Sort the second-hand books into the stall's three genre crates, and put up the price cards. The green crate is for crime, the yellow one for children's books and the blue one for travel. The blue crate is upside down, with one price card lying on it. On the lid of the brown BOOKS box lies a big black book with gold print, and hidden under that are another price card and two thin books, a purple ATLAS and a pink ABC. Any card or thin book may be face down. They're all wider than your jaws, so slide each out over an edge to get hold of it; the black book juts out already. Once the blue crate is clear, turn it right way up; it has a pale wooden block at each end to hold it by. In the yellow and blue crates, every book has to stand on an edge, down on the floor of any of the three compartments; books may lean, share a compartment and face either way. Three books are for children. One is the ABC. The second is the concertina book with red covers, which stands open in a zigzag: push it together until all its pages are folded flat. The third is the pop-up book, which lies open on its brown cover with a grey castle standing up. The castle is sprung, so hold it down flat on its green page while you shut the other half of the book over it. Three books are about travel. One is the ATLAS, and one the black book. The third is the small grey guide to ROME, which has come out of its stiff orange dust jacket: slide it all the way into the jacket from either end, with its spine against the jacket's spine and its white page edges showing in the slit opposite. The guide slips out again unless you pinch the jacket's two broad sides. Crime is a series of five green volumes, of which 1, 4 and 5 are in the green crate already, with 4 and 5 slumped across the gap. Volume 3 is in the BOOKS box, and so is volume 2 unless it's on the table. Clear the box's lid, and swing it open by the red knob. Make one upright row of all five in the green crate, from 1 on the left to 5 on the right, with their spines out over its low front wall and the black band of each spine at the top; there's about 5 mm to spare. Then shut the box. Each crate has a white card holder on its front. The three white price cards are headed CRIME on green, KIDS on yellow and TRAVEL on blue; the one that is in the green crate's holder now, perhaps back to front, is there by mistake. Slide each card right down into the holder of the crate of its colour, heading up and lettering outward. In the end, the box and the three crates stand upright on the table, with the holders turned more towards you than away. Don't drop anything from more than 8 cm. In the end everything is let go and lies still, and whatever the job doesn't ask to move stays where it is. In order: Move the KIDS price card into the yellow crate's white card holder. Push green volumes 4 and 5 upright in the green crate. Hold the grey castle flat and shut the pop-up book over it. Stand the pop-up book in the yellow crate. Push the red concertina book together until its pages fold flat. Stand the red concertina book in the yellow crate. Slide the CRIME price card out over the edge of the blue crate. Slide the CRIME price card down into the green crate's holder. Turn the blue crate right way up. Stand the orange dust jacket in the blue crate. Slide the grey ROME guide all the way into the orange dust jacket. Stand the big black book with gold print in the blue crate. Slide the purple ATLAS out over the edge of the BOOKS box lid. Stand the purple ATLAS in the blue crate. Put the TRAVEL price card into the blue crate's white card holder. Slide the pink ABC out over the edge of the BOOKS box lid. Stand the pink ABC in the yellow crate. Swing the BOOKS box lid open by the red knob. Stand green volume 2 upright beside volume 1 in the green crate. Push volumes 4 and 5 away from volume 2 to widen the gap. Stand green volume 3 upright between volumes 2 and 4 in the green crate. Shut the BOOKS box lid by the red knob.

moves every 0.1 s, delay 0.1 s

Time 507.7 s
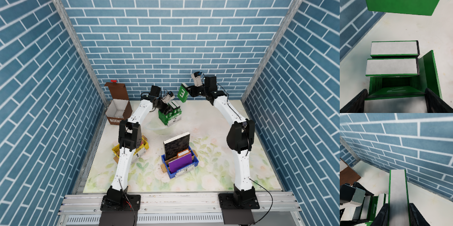C550 R530657437439540568579523557026 L500693425556572540558501418077

L499494500501504498500
L499494500501503498500
L499494501501503498500
L499494501501503498500
L499494501501503498500
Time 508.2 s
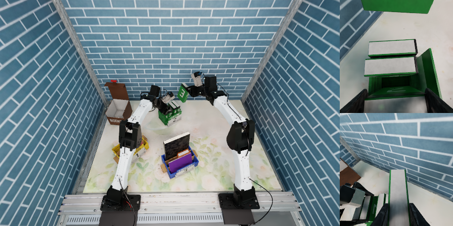C550 R530657437439540568579523557026 L500693424557573538555501416077

L498494500
L498495500
L498497499
L497497499
L497498499
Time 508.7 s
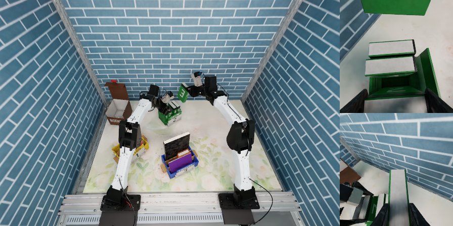C550 R530657437439540568579523557026 L499692424559572537553500415077

L497498499
L498497499
L498496499
L498496499
L498496499
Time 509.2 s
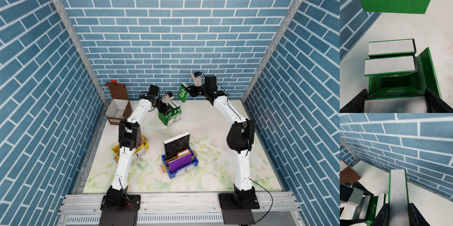C550 R530657437439540568579523557026 L499693424560571536552500415077

L498494499
L498492499
L498493499
L498493499
L498493499
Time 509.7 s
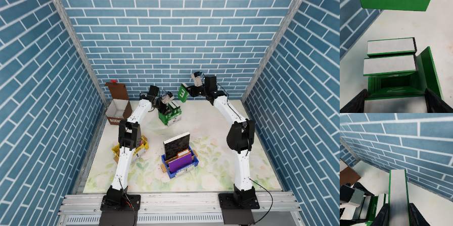C550 R530657437439540568579523557026 L499694424560571536552500415077

L498493499
L498494499
L499497500
hold
L499503501
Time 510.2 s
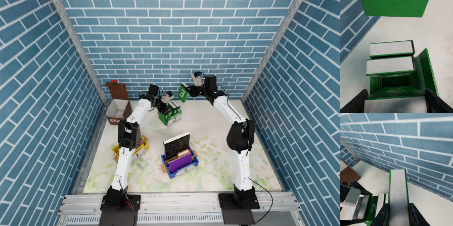C550 R530657437439540568579523557026 L499691424560571537552500415077

L499503501
L499502501
L499502501
L499502501
L499502501
L499502501
L499502501
L499502501
L500502501
L500503501
L500503501
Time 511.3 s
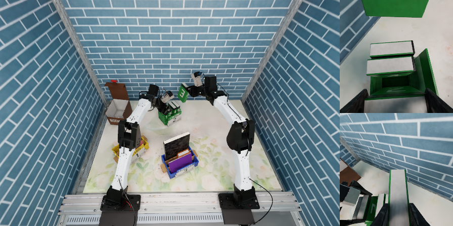C550 R530657437439540568579523557026 L499691424560571537552501415077

L500503501
L500503501
L500506501
L500508501
L500511501
L500513502
L500513502
L500511501
L500511501
L500511501
L500511501
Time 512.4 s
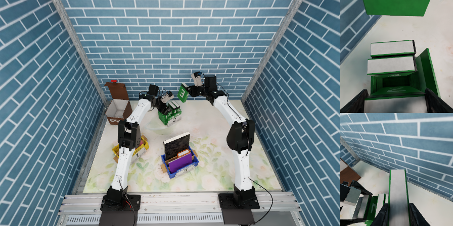C550 R530657437439540568579523557026 L499691424560571538553501415077

L500511501
L500508500
L501505500
L501503499
L501503499
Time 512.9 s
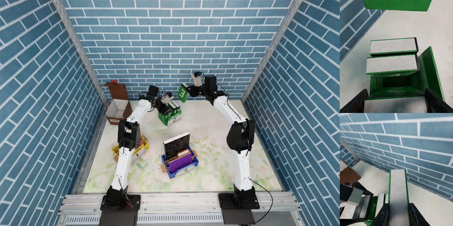C550 R530657437439540568579523557026 L498693424560571538553501415077

L501503499
L500503499
L500503499
L500503498
L500503499
L500503498
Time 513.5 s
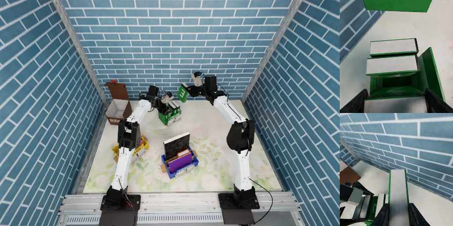C550 R530657437439540568579523557026 L499693425560570538553501415077

L499503498
L500503498
L499502498
L499502498499500501490
L499502498
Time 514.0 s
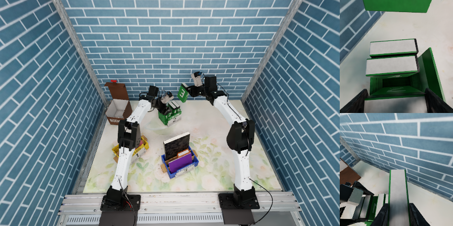C550 R530657437439540568579523557026 L499693425560570538553501415077

L499502498
L499502498
L500502498
L500502498499500500515
L500502498499500500515
L500502498499500500512
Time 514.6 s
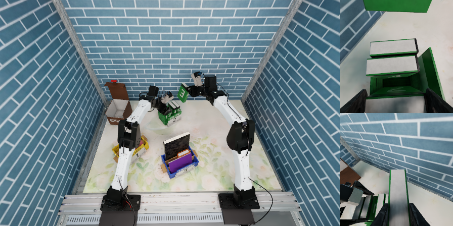C550 R530657437439540568579523557026 L498694425560571538553501415084

L502498500
L504489505503501497500
L505488506504501497500
L505488506504501497500
L504490505503501497500
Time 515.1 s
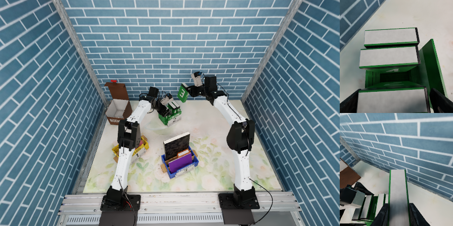C550 R530657437439540568579523557026 L497696423558573536553499415091

L504492504503501498500
L503496503
L502499502
hold
hold
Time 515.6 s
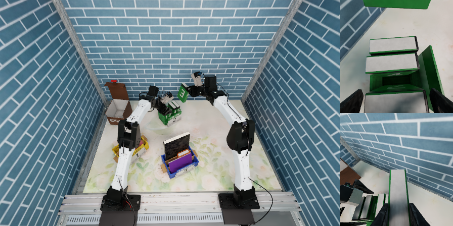C550 R530657437439540568579523557026 L498693424559571538553501415091

L501503500
L500504499
L500505499
L500504499
L500504499
L500505499
L500505499
L500504499499500500494
L500504499499500500494
L500504499499500500488
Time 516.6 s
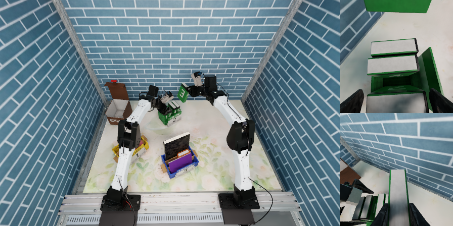C550 R530657437439540568579523557026 L498693425560570538553501415087

L500504499499500500488
L500504499498500500488
L500504499499499500488
L500504499499499500494
L500504499499500500494
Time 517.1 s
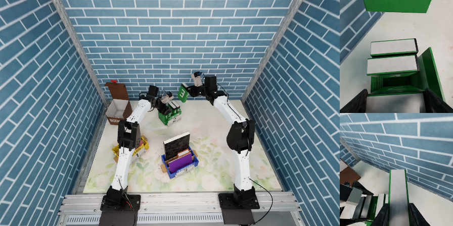C550 R530657437439540568579523557026 L498693425560570538552501415077

L499504499499499501494
L498504499499499501504
L499504499
L498504499
L498504499
L497504499
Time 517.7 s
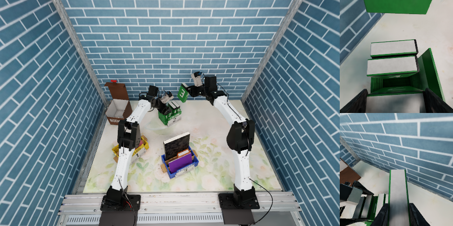C550 R530657437439540568579523557026 L499693425561570538552501415077

L497504499
L497504499
L498504499
L498504499
L498504499
L497504499
L497503499
L497501498
L497499498
L496498497
L495498497
L495498496
L494498495
L494498495
L495498495
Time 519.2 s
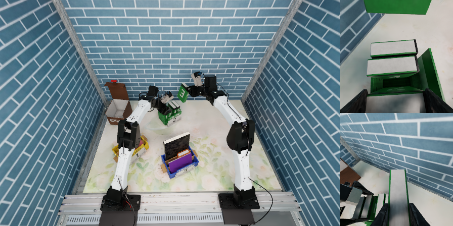C550 R530657437439540568579523557026 L499693425561569538552501415077

L495498495
L495498496
L495498496
L495498496
L496497496
L496497496
L496498497
L498497498
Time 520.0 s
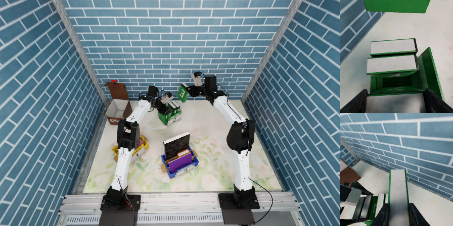C550 R530657437439540568579523557026 L498693424560570538553501415077

L498497498
L498497498
L499497499
L499498499
L499498499
L499498499
L499498499
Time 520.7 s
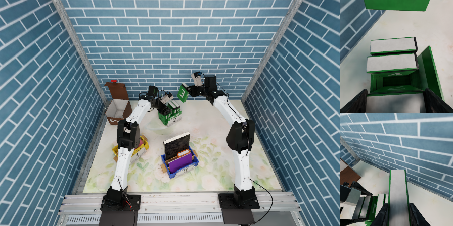C550 R530657437439540568579523557026 L498693424560571538553501415077

L499498500
L500498500
L500498500
L500498500
L500498500
L500498501
L501498501
L501498501500500499490
L501498501
L501498501
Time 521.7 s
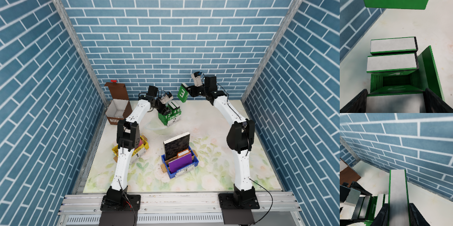C550 R530657437439540568579523557026 L497693424559571538553501415076

L501498501
L501498501
L501498501500500499515
L501498501500500499515
L502497502501500499512
L508492509506501498500
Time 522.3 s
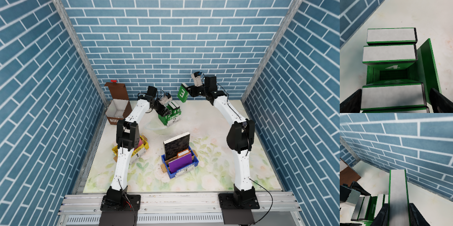C550 R530657437439540568579523557026 L495695421558574534554496416090

L511490510508502498500
L510490510508502498500
L508492509507502498500
L507495507505502499500
L506497504504502499500
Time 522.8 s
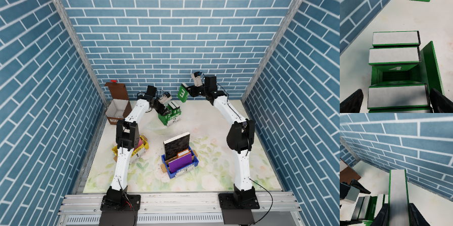C550 R530657437439540568579523557026 L495693423558572537554499416090

L505500502
L502505499
L500507498
L499508498
L498508498
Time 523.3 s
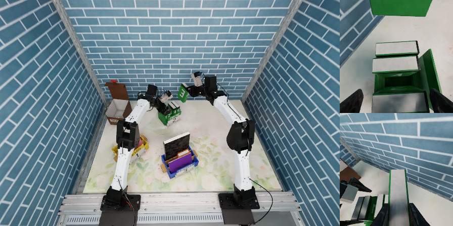C550 R530657437439540568579523557026 L497690424560570539553501415090

L498508498
L498508498
L499506498
L499504499
L499503499
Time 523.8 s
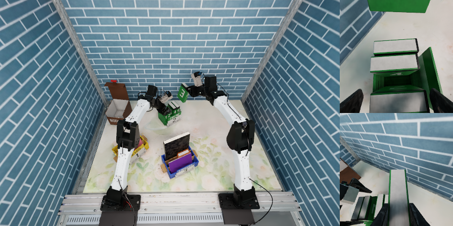C550 R530657437439540568579523557026 L497692424560570538553501415090

L499503499
L499503499
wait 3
L499495499
L498491498
L496485498
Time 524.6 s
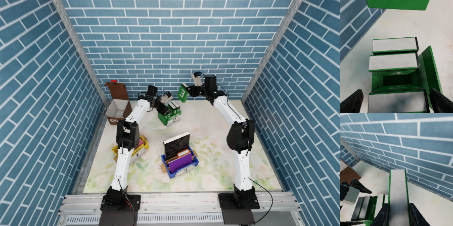C550 R530657437439540568579523557026 L497692423560571537553500415090

L496478498
L495473498
L491473497
L483473491
L476467488
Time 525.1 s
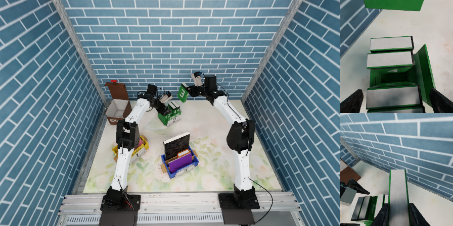C550 R530657437439540568579523557026 L496691422559572535552498415090

R491501496499500501490 L475464486504498499500
R483502492498500502490 L478460486506498498500
R475503487497499503490 L489465488508497497500
R469503484497499504490 L497471490509497496500
R469498483497499504490 L500476493510495495500
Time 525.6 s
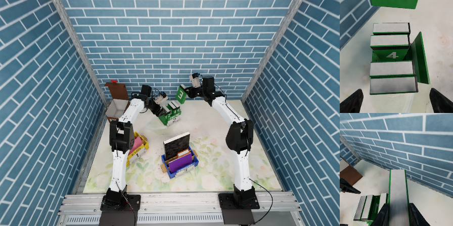C550 R526660435438541567578525557026 L488688415558574535554497416090

R472491484499500505490 L500477495511493494500
R476485486500501505490 L500475496512491493500
R479486487501502505490 L500471497513489493500
R482486488501502505490 L501469498514488493500
R484487489501502504490 L501470497515487493500
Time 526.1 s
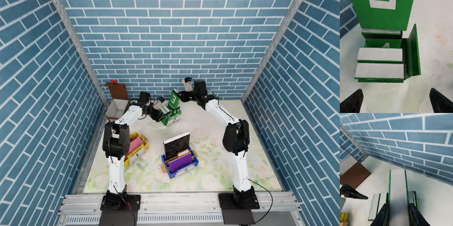C550 R515664429435543563576531557026 L487691408559570540560496420090

R486488490501501504490 L500472496515486492500
R487491491501501504490 L499473496515485492500
R492491493501501503490 L498473496515484492500
R495490494502501502490 L498472497516484491500
R498489496 L498470502515487493500
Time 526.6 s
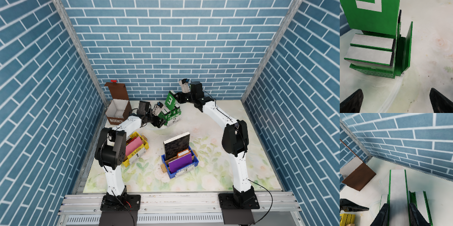C550 R510664427434542562575535557026 L487693400556564552570497429090

R500489497 L498469504514487493500
R500490497 L497469505514488493500
R500489497 L497472501512489494500
R500490497 L497473501512490494500
R499490497 L498472504511491495500
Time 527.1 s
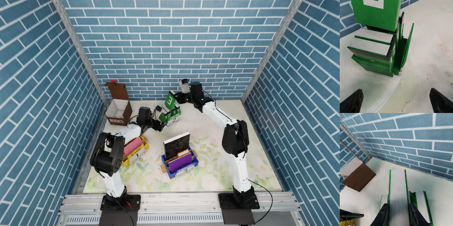C550 R510664426434541563575534556026 L487693396553558562577498436090

R499491498 L498473504511491495500
R499493499 L498473503510491495500
R500496500 L497475501510491495500
L497474502510492495500
L497473505509494496500
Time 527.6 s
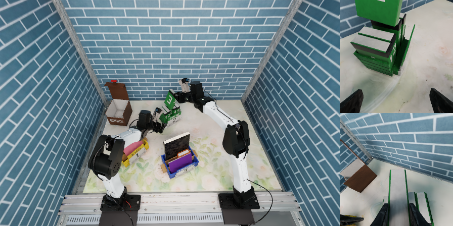C550 R509661426434540564575534557026 L486694394550554567581498441090

L498472508509495497500
L498473508508496497500
L498474507508496497500
L499474506508496497500
L499477505507497498500
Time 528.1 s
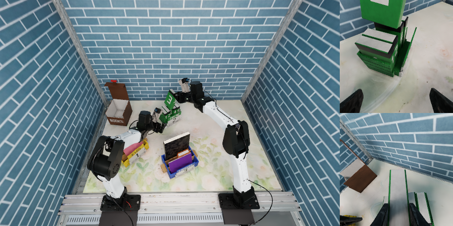C550 R509661426434540564575534556026 L486692394549552570583498444090

L500485504504498499500
L500496502
hold
hold
hold
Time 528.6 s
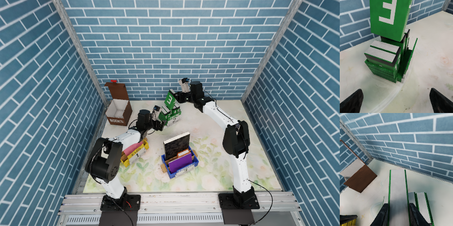C550 R509661426434540564575534556026 L486687395548547574584500446090

R502503501
R503506502499501501490
R503506502
R503508502
R503507502
R503508502
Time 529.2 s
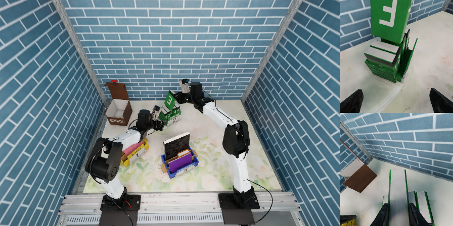C550 R509663426434540564575535556026 L486686395548547574584500446091

R503509502
R502506502 L500502500
R502503502 L500503500
R502502502 L500502500
R502503501 L500502500
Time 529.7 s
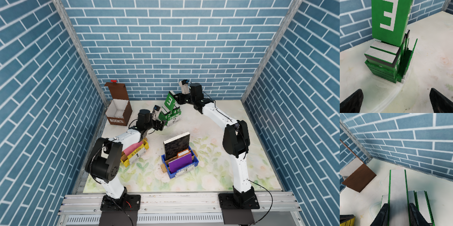C550 R509665426434540564575534556026 L486686395548547574584500446090

R503504501 L500502500
R503504501 L500502500
R502503501
hold
hold
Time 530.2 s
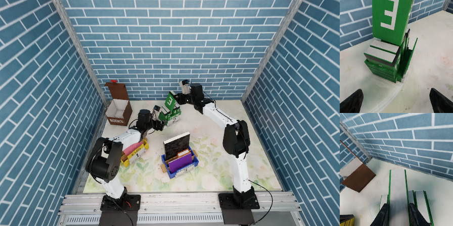C550 R510665426434540564575535556026 L486687395548548574584500446091

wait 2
R501501501
R503501503
R504501504
R505501505
R504501504
R502501503
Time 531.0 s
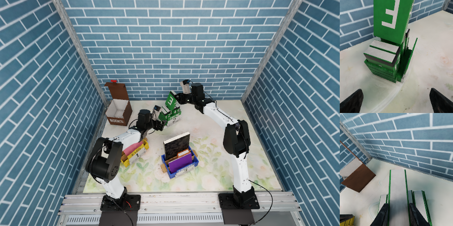C550 R511665427434539564575535556026 L486687395548548574584500446091

R500501502
R499501502
R497503501
R495505500
R494505499500500498490
R493507499
R494509499500501497490
R496509500500501497490
R496509500500501497490
R496509500
R496509500
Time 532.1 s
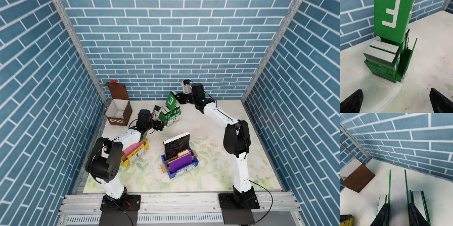C550 R512665427434539564575535556026 L486687395548548574584499446091

R496509500
R496509500
R496509500
R498508500
R499508501
R500508501
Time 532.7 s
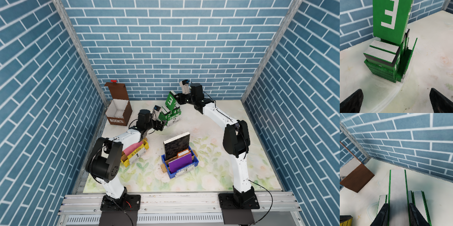C550 R511665426435540565576533556026 L486687395548548574584499446091

R500507501
R500505501
hold
hold
hold
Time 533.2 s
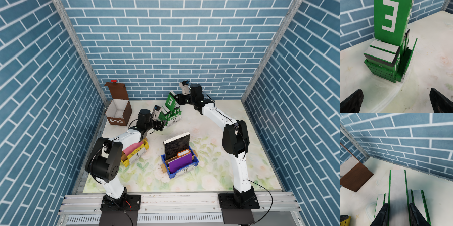C550 R511667427436541565577533555026 L486687395548548574584499446091

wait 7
R499498499501500500490
R499499499501500499490
R498499498501500498490
R497499497502500497490
R496499497502500496490
R496499497502500496490
R496498498502501496490
R497498498502501496490
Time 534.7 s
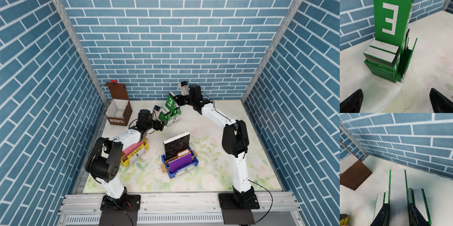C550 R510668426437543564577531555026 L486687395548548574584499446091

R497498498502501496490
R497499498502500496490
R497499498502500496490
R496499498503500496490
R496499498503501496490
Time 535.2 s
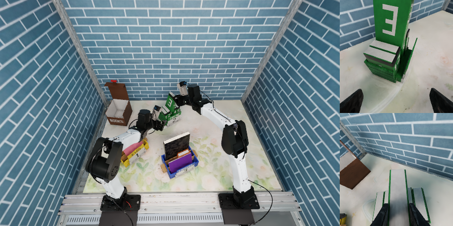C550 R509668425439545565579527556026 L486687395548548574584499446091

R496499498502501496490
R497499497502501496490
R497499497502500496490
R497500497502500496490
R497499497502500496490
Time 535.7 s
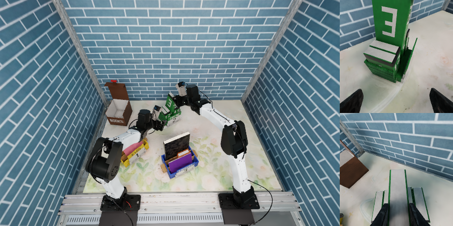C550 R508669425441546566580523556026 L486687395548548574584499446091

R497498497502500496490
R497498497502500496490
R497498497502500496490
R497498498502501496490
R496498497502501496490
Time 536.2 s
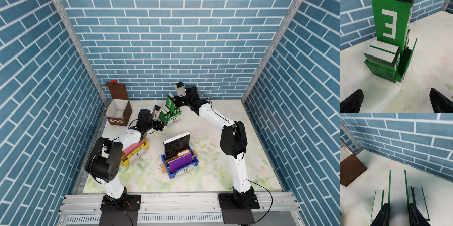C550 R507669424443548567581519556026 L486687395548548574584499446091

R496498497502500496490
R496499497502500496490
R497499498502500496490
R497500497502500496490
R497500497502500496490
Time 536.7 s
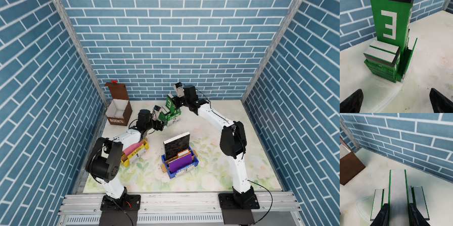C550 R506669423444549567581515556026 L486687395548548574584499446091

R497501497502500496490
R496500497502500496490
R496500496502500496490
R497500496502500496490
R497500496503500496490
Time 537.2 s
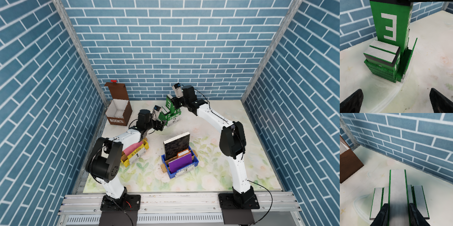C550 R505670423446550568582511557026 L486687395548548574584499446091

R497499497503501497490
R497499496503501497490
R497500496502500497490
R497500496502500497490
R498500496502500497490
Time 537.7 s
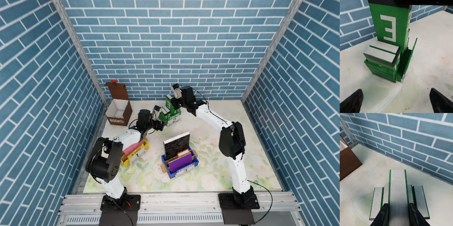C550 R505670422448550569582507557026 L486687395548548574584499446091

R498500496502500497490
R499500496
R499500496
R500500497
R500500497
